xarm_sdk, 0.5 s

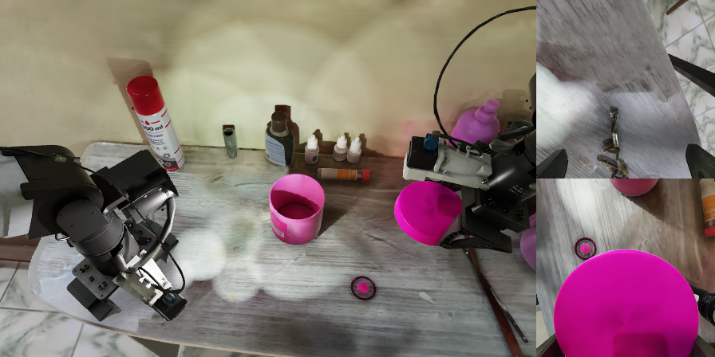R 271 -321 146, 4 36 -93, 98 -20 -3, 88. L 185 112 54, -3 -2 -100, -83 55 2, 92. Camera 3 -113 595, 57 7 -82, 7 -100 -4
right.set_servo_cartesian([270.9, -321.0, 145.7, -178.1, -21.1, 77.7])
right.set_gripper_position(811)
left.set_servo_cartesian([185.3, 111.9, 53.5, 179.1, -2.0, -123.4])
left.set_gripper_position(846)

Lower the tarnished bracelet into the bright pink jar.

right.set_servo_cartesian([270.7, -320.9, 145.8, -178.2, -21.1, 77.8])
right.set_gripper_position(438)
left.set_servo_cartesian([190.6, 109.5, 55.8, 180.0, -0.4, -124.3])
left.set_gripper_position(850)
